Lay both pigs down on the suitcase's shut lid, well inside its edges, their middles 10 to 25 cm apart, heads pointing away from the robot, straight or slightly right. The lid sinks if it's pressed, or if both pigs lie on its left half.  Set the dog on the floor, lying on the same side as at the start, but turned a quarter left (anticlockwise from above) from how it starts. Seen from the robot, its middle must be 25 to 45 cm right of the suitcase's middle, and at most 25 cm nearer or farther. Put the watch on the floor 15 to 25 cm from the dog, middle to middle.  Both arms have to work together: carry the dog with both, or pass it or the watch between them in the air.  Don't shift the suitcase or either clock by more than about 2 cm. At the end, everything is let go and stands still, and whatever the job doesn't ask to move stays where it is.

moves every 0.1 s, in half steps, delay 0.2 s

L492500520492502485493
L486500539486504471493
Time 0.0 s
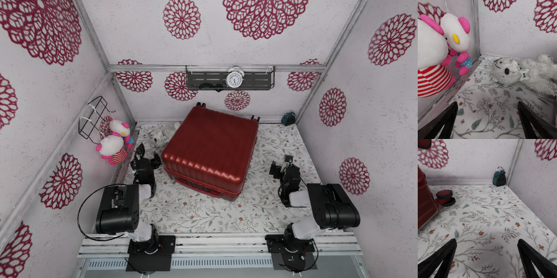C551 R605705376520529593598493481092 L417694378468533589594501534093

L485494554482504458490
L489500556479506450493
L506520544470508444490
L514536535467508442493
L525536532465508440490
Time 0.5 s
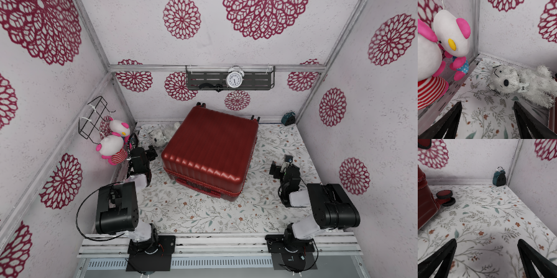C551 R605705376520529593598493481092 L414689389478546586593482533076

L531530529465506440493
L536524528465504440492
L543520527467504442495
L550520525467504442500
L557520524467504442500
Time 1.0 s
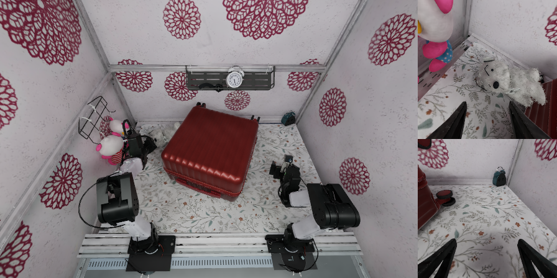C551 R605705376520529593598493481092 L418690397497562579585461534064

L567518525465504440500
L573514524467502442500
L586510525467504442500
L593510524464504442500
L590506521466502446500
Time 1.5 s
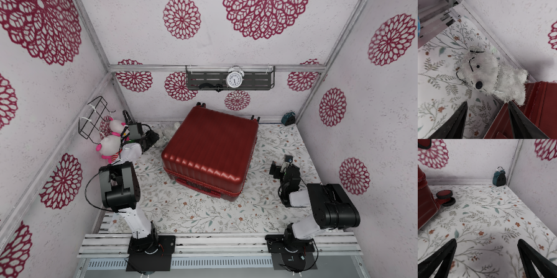C551 R605705376520529593598493481092 L429691406522572566568440542064

L583506514467502450500
L571506506472502457500
L548508498478500468500
L542506499481500474500
L538504500484500476500
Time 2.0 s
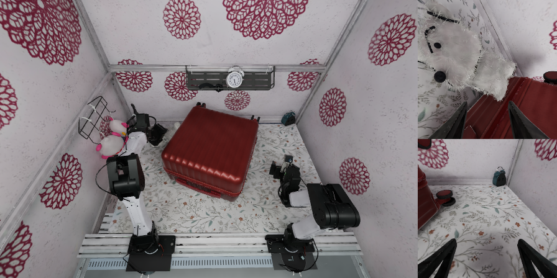C551 R605705376520529593598493481092 L441691411539573556553432550064

L538500506485502478500
L537500504488502481500
L533500503487502482500
L531500502488502483500
L531500505488502483500
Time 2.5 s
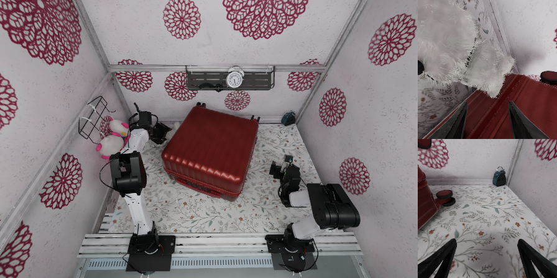C551 R605705376520529593598493481092 L445691412545572553547430554064

L531502502490502485500
L526504502490502488500
L520504499493502490500
L514502500494502492500
L513502498496502493500
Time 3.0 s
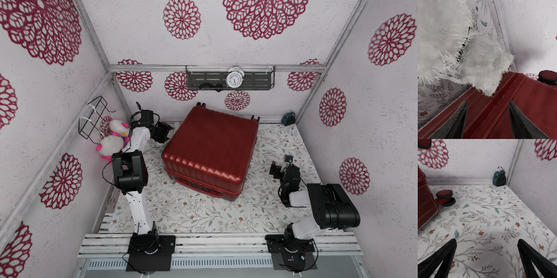C551 R605705376520529593598493481092 L448690413549571550543430556064

L513502498494502495500
L510502498494502495500
L510502498496502496500
L508504497
L506504497
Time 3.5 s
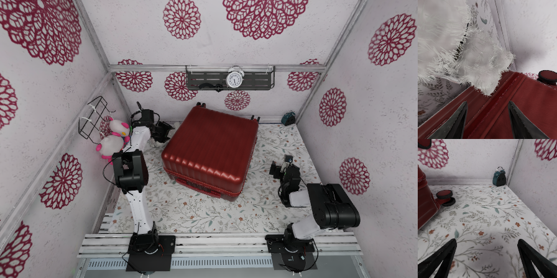C551 R605705376520529593598493481092 L449690413551571549542430557064

hold
hold
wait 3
L512516511501502499500
L526534522501504499500
L535544530501506499500
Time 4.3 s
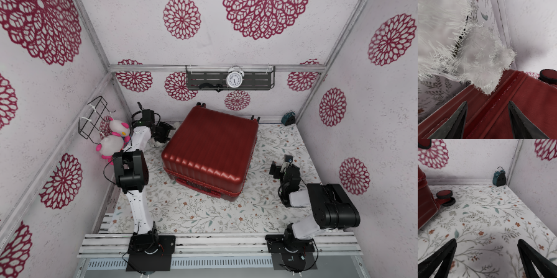C551 R605705376520529593598493481092 L450691413552571548542430558064

L537542534503506500500
L530526536506502500500
L521512536510500501500
L515508536510498501500
L514512535510498501500
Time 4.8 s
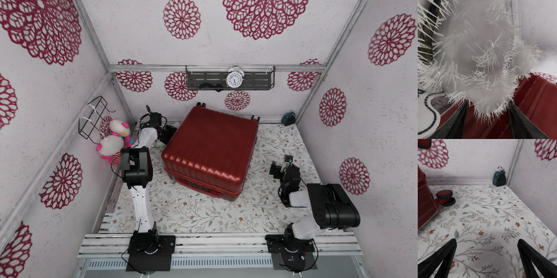C551 R605705376520529593598493481092 L457701417555571544543431558064

L507510528507498501460
L501504520506498503460
L493496513506496503460
L490500510504496504469
L492498509504496504469
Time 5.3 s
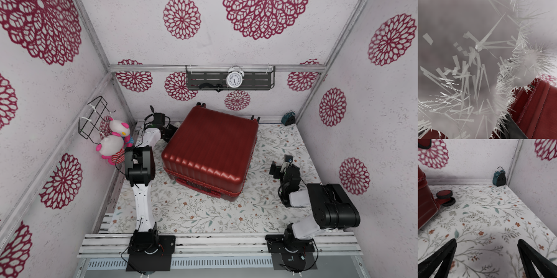C551 R605705376520529593598493481092 L460703420556570545543430557033

L489498509504496504469
L482468511504498504490
L476438511
L482440508
L486456503
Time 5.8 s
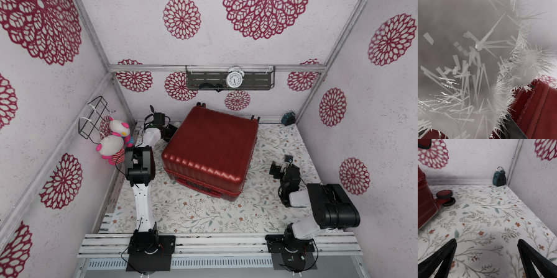C551 R605705376520529593598493481092 L459701421555570545542430557033

L487484493
L488492492
L489488495
L489488498
L490486499
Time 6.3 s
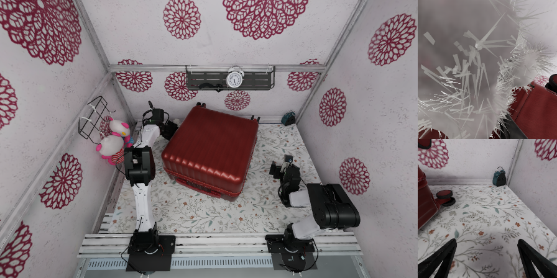C551 R605705376520529593598493481092 L459697421555570546543430557032

L493486502
L499484501
L501484501
L501484501
L501486501
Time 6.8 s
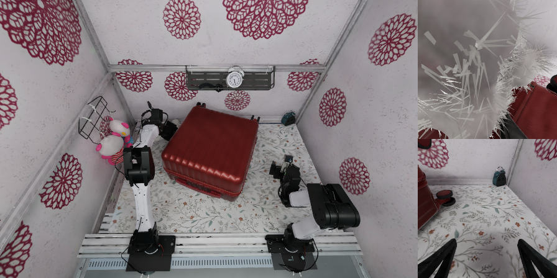C551 R605705376520529593598493481092 L457698421554571545543430557032

L501486501
L501486501
L501488501
L501488501
L501490501
L501490501
L500492500
L501494501
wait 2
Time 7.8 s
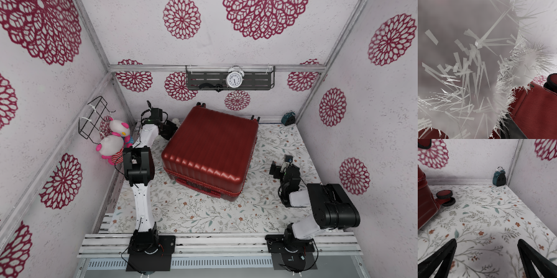C551 R605705376520529593598493481092 L457696421554570546544429556032

L501504499
L501504499
L501504499
L501504499
L501504499
L501504499
L501504499
L496474496507500510490
L490446490516502521490
L487440491519502523490
R476460502497488506500 L484422488525504532490
R453422503496478513500 L483422486527504536490
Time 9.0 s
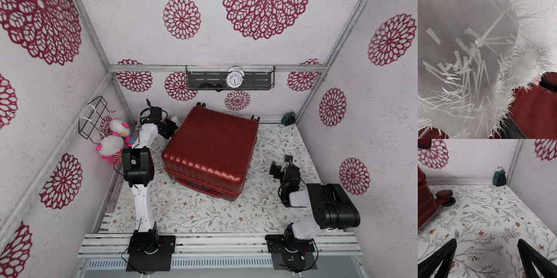C551 R605705376520529593598493481092 L456689421550570551547428552032

R434382506498468517500 L484426482525504543490
R421378508494462521500 L485424478526504546490
R416412496480458522500 L488424472526504549490
R416434484471458522500 L490424469527504550490
R414430475472458524495 L496428463526502551490
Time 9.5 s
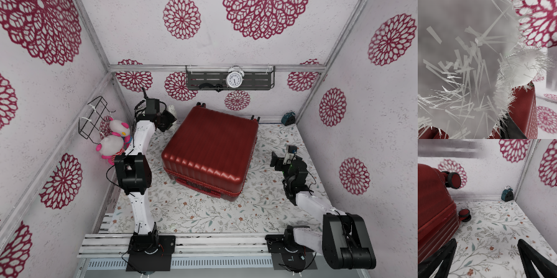C551 R595680379503523597600501497092 L454668418537567564564431535032

R413418470475458523495 L499430463526502551490
R414406466480458525500 L507434460524500553490
R415402462481460523500 L513438457524500553490
R425414460482464522500 L518452460521498550490
R432424458485468519500 L521464465520498546490
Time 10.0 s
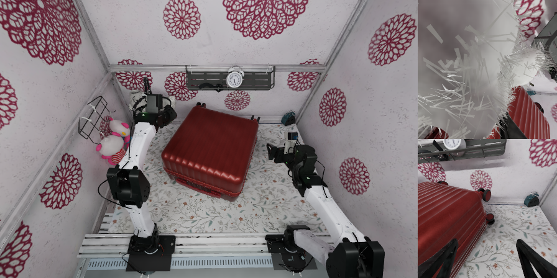C551 R580660377476530593597513521088 L457649409522562575582447521032

R441432461485470516500 L520470472518496542490
R457456470488478513500 L508486488514496529490
R458450472491480513500 L515490487514496529490
R454448470491478513500 L528490482515496531490
R447430469492476514500 L540486472518498533490
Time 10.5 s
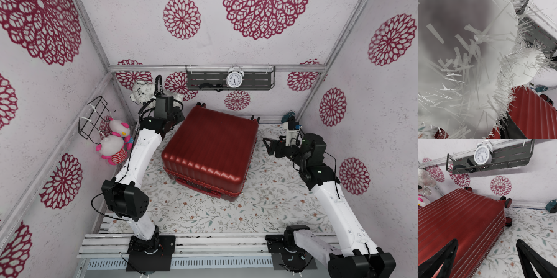C551 R570647372460531586591522535088 L464641401512558581592463513032

R460440476495480511500 L535484480516498526490
R459442473493480513500 L533484482519498526490
R455446472489478512500 L538490480518496528490
R448430468491476513500 L550498473519498532490
R458442472495480511500 L545498482515500525490
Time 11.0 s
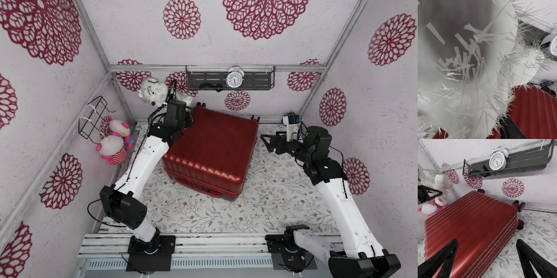C551 R562635369448531580585529544088 L473638394506552585597477507032

R458446469495480511500 L542498482516498524490
R455448469490478510500 L540496480518496525490
R447432466491476513500 L551500471519498526490
R459444473493480510500 L543500477515498522490
R458448469493480510500 L540500477516498521490
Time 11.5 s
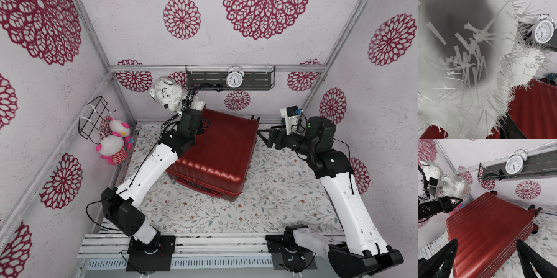C551 R553623365436528572577535554088 L487638386505546588600491499031

R452448469490478510500 L542500476518496522490
R442436468491474513500 L553504467519498526490
R458450472493480510500 L543504475515498522490
R457454470492480509500 L540502472516498521490
R447454469489478509500 L540502469518496522490
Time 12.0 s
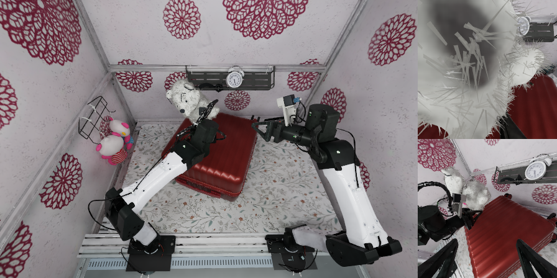C551 R543610361426525562566540563088 L501638377506539592599505491031

R438444470490474510500 L547504464519496526490
R452458475492480509500 L543504469515498522490
R460470476490484507500 L530504476515496519490
R464476477492486506500 L522510482512494519490
R464474480492484506500 L521514484511492518490
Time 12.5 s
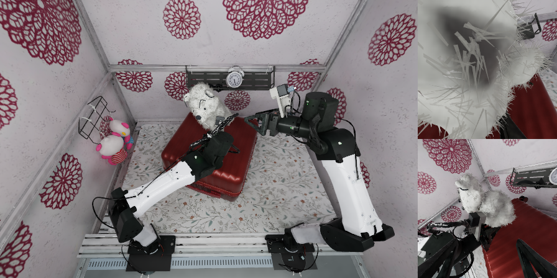C551 R533602357418523553557544569088 L510636370507532595598516488031

R470476483493486504500 L525514482509494517490
R474482484493488504500 L522518488506494514490
R477486484494490503500 L517522494506494514490
R480488484494492503500 L516526498505494513490
R481486488496492504500 L518530498505494513490
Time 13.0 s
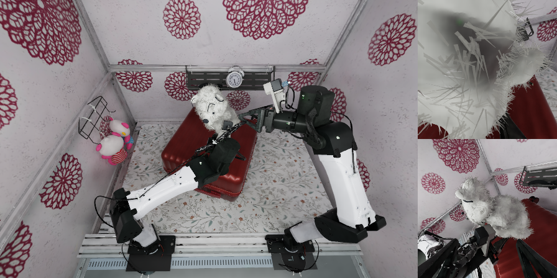C551 R527598356414522546551547572088 L513634365505526596597523488031

R483486486496492504500 L520530497502494513490
R483486489496492504500 L520530497502494513490
R485488489497494503500 L517532502500494511490
R490492490497494503500 L514534505499494510490
R495494490 L512534508500494508490
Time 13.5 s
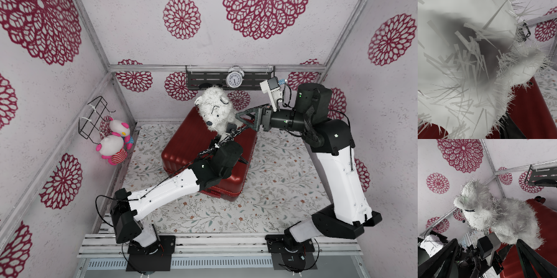C551 R524596355412521543548548574088 L515633363505524597596526489031

R495494490 L512532508500494508490
R496494493 L512534508499494507490
R496494493 L512536508499496507490
R497496494 L510534507497496509490
R497498494 L506522505
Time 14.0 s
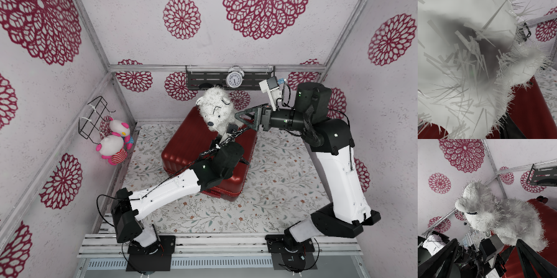C551 R524596354412521542547549574088 L516634363503523597596528490031

L501506501
hold
L497494500
L500496500
L500496500
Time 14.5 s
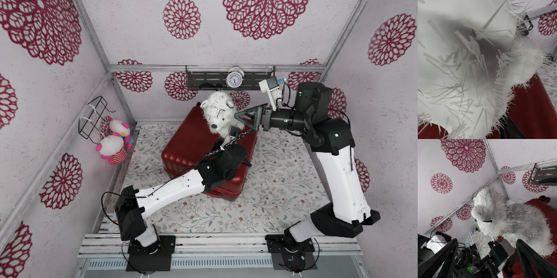C551 R523595353411521541546550574088 L517638364501524597595531491031

hold
L500496500
L500496500
L500496500
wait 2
R490508510503504511500
R481514520508506524500
R467510527509506525500
R463478528516506524500
R475450521520506519500
R477462522516506512500
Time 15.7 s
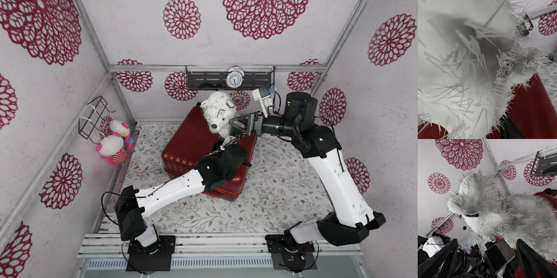C551 R517601355410515540542554573088 L516638364501524597595531491031

R477482528510508507500
R474488528509506505500
R485486519507506504500
R491482516507506504500
R491484516507506504500
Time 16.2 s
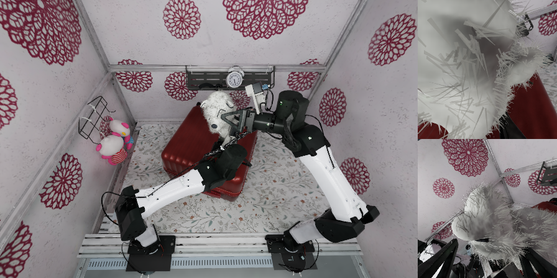C551 R513600358409512541540553574088 L516638364501524597595531491031

R488488516506506503500
R486492517504506504500
R484494518504504504500
R485496516
R488496513503502503460
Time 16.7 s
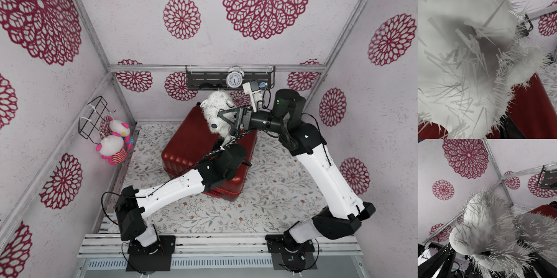C551 R511599360410510543541552575088 L517637364501524597595531491031

R492498512501502501460
R492496503501500501460
R493496502501500501460 L503502497
R494496500501500501460 L503502497
R494496500501500501460 L503502497
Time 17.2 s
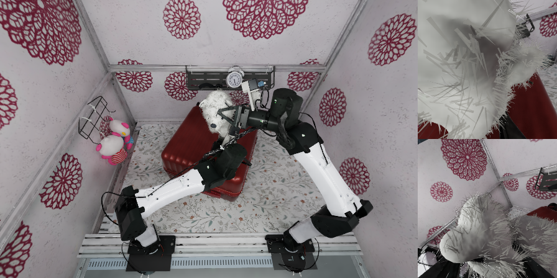C551 R510599361411510544542552574066 L516637364500524597595530492031

R496498502 L503504497
R496498502 L503504497
R496498502 L501504499
R496498502 L501504499
L501504499
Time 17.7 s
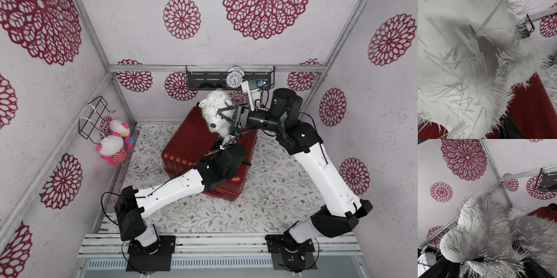C551 R510599361411510544542552574066 L516637364500524597595530492030

L503506500
L503504500
L504504498
L504504498
L504504498
L504504498
L504504498
L504504498
L504504498499502501521
L504504498499502501521
L504504498500502500518
R507498498 L497500503
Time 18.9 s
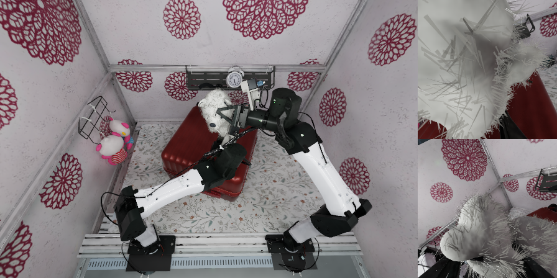C551 R508599362410509544542552574066 L517637364501524597594532491049

R508496497 L497500503501498493500
R508496497 L497500503501498493500
R508496497 L496494475501498493513
R508496497 L495490444500498494513
R508496497 L491486434501498496507
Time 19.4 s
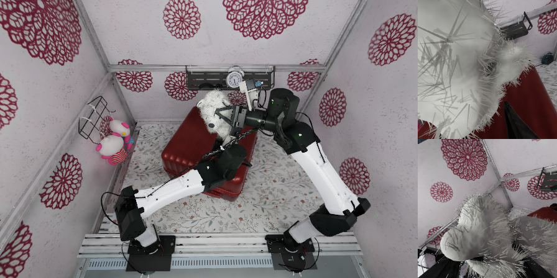C551 R508599362410510543542553574066 L517637363502525597594532490056

R506496497 L460484432501492496508
R506496497 L429490442504484496508
R506496497 L417496460504478498505
R506496497 L400500481504474498500
R504496496 L391502497506472497500
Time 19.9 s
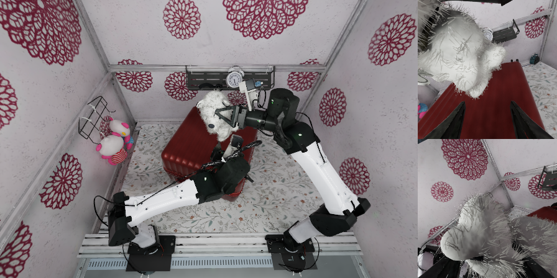C551 R508599361410510543541553574066 L514635349506524597595528487070

R503496497 L381508501504472498500
L405502505504476498500
R517510494507500490490 L404498512505474494500
R531522485511500480490 L401504512505474494500
R544532476513498471490 L386512514504472496500
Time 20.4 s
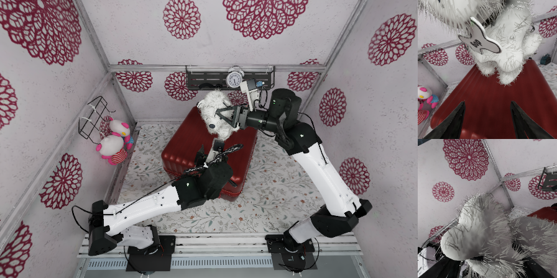C551 R508598361410509543541552575066 L501635348501522597596526493070

R536526479509498476490 L410504509505476494500
R535532478509496473490 L413500509504478493523
R535542478510494469490 L410508512504478493522
R543546475512494464490 L394516516503476494512
R535532475509496473490 L420510510503480494500
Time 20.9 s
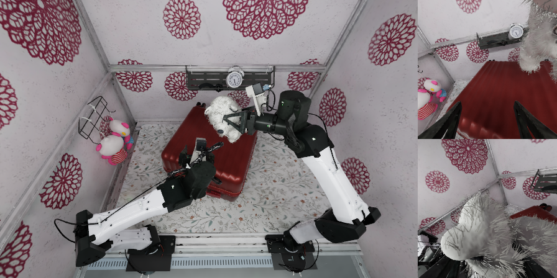C551 R516602357412519544547540579066 L485637349492521597597522503092

R536528468512494473490 L424508508503482494500
R539530468513492471490 L422512510503482494500
R547538467514492467490 L401522512501480496500
R536532476510494474490 L424514508501484496500
R534536472509492473490 L428512507503484494500
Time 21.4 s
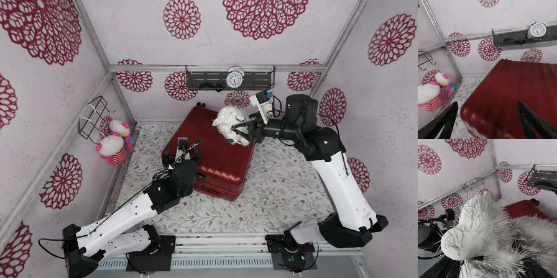C551 R525608352416531545552523582066 L468640351482520596598516515092

R537542472509492470490 L424516508503484494500
R546550469509492467490 L406526510501480496500
R535544475506492473490 L428516507501484496500
R535548475505492472490 L432512505503486497500
R535552478505492469490 L430516508503486497500
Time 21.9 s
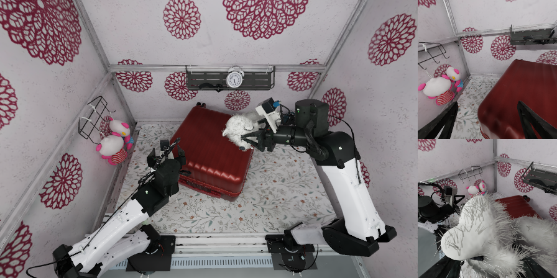C551 R532612347419538545552509585066 L454643353473519594596511525092

R543562477506492464490 L407526509501480496500
R533552482503494470490 L432516505503486497500
R536552482503492470490 L437514506504488496500
R536554482505492469490 L431518509504486496500
R545564479506492464490 L410524512504482496500
